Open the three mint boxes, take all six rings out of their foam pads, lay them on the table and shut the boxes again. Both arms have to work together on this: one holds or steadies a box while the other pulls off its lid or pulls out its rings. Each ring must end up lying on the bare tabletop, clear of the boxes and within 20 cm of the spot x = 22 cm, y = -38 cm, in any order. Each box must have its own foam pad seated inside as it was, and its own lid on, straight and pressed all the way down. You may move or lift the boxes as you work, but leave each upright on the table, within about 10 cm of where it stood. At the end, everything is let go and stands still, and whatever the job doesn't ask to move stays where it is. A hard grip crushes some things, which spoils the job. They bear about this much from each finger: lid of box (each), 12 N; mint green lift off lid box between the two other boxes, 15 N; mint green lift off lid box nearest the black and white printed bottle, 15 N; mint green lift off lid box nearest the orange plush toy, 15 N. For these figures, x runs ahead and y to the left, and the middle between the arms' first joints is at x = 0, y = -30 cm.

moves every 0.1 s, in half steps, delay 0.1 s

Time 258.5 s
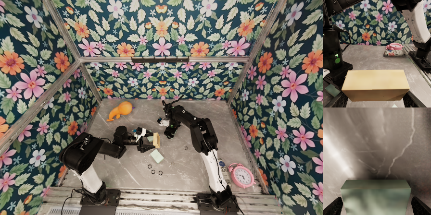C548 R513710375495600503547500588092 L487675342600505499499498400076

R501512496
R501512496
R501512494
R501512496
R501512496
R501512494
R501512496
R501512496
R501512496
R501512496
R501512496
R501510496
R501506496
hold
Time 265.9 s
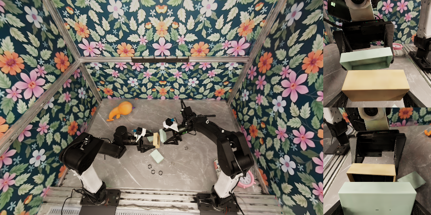C548 R497672345410542485489511599081 L487675342600505499499498400076

R495478495503498507500
R494480497503498505500
R496480497503498505500
R496484497503498505500
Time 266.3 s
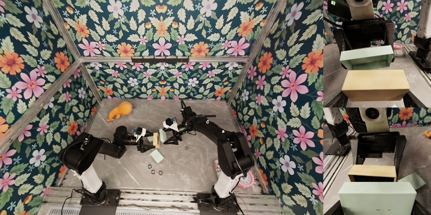C548 R497671345410541485489511599081 L487675342600505499499498400076

R496484497503498505500
R496484497503498505500
R496484497503498505500
R496484497503498505500
R496484497
R496490499
R498494502
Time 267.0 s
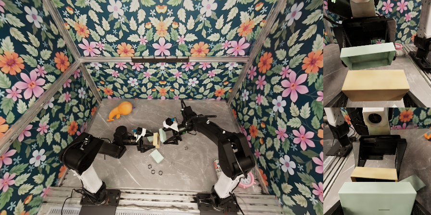C548 R497670345410540485488510599081 L487675342600505499499498400076

R500496502
hold
R496500501
R492504500502502502500
R488508500501504504500
R486512497501504504500
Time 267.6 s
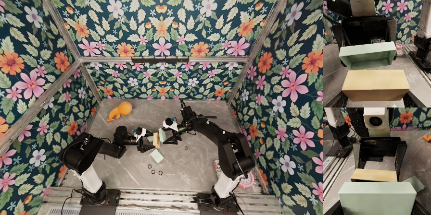C548 R496670344409539485488509599081 L487675342600505499499498400076

R486512501501506504500
R485510503501506504500
R487510506503506505500
R487510506503506505500
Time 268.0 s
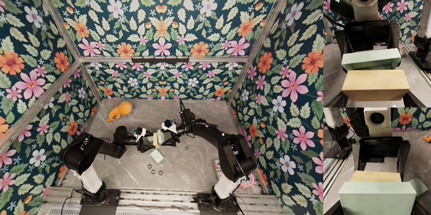C548 R494671343408537486489509599081 L487675342600505499499498400076

R489510504503506505500
R493510503502506502500
R496508501
R500508502
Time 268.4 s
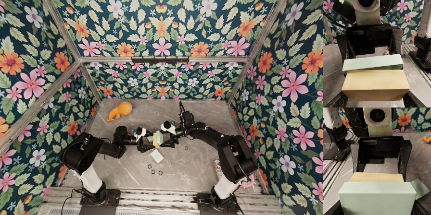C548 R492673343407535488491509599081 L487675342600505499499498400076

R500510498
R501514496
R501514496
R501514496
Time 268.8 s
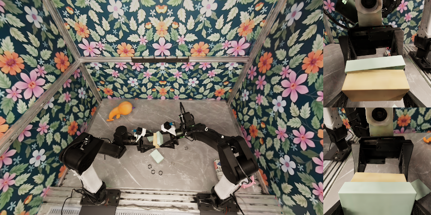C548 R492673342407534489491508599081 L487675342600505499499498400076

R502514498
R502512498
R502512498
R500512498
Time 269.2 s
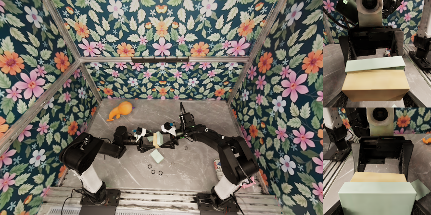C548 R492673342407534489491507599081 L487675342600505498498498400076

R500512498
R502512498
R502512498
R502512498
R502512498
R502512498
R502512498
R500510498
R500508500
R500506500
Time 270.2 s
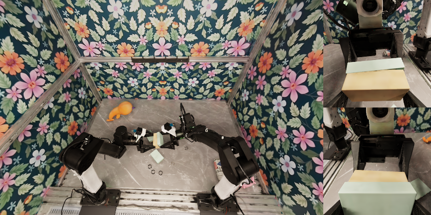C548 R493674342407535490492507599081 L487675342600505498498498400076

R500504500
R500506500
R500506500
R500506500
R500506500
R500506500
R500504500
R500504500
R500504500
R500504500
R500504500
R498506500499504506500
R494506497500508512500
R493506497501510516500
R490502498502512521500
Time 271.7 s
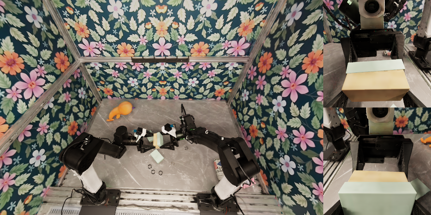C548 R492675341406532493494506600081 L487676341600506498498497400076

R487498502502512521500 L500496502
R487498502502512523500 L500494502
R487494506501508516500 L499494504
R484492507500504512500 L499494504
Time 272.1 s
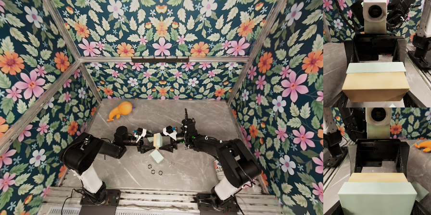C548 R491676341403523499500504600081 L487676341600506497497497400076

R482494509499500506500 L499494506
R478496508 L499498504
R479498506
R475500505
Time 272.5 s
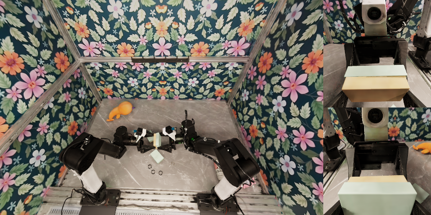C548 R490676341402521502503505600081 L487675341600506498498498400076

R477500506
R473500503
R471502501
R472502499 L504498499
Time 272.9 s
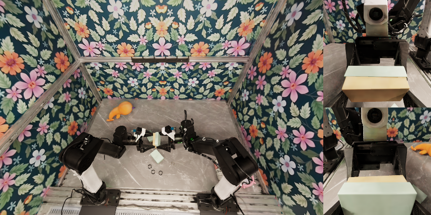C548 R488676343402521503504503600081 L486675342600506499499497400076

R474502495 L505498495
R480500496497496504500 L505498497
R482500497 L505498497
R484500497 L505498497
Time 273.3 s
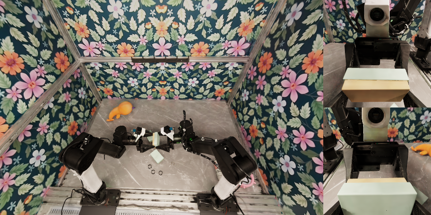C548 R487676343402521503504504600081 L486675342600506499499496400076

R484500497 L507498497
R484500497 L507498495
R484500497 L507498495
R484500497 L507498495
R491500496 L507498497
R496500499500498500500 L507498495
R502500498 L507498495
R506500499500500500500 L507498497
R506500499 L507498497504502499517
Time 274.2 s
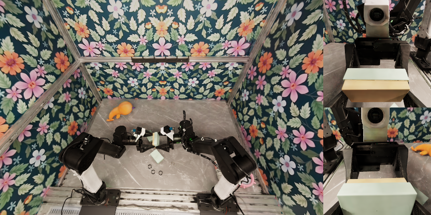C548 R487676343402520503504504600081 L486675342600506499499496400076

R506500499 L507498497504502499517
R506498503 L505498495504504499511
R502494509 L505500493
R502494509 L505502493
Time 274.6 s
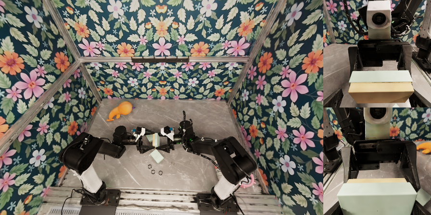C548 R487677341402521501503506600081 L486675343600505500500498400092

R502494509 L505502493
R502494509 L500492492
R502494509 L495482493
R519492508 L489472492
R535490509 L485464491
